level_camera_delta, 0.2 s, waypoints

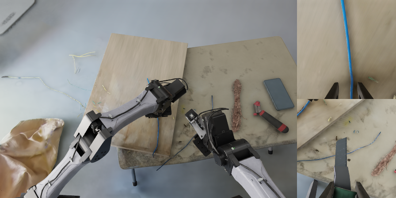R 196 777 254, -2 86 52, 76 -32 57, 31. L 30 884 383, -5 97 23, 99 3 10, 28. Camera 904, 0 89 45, 100 0 0

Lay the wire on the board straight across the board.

R500500500500500500469 L504511502501500498499
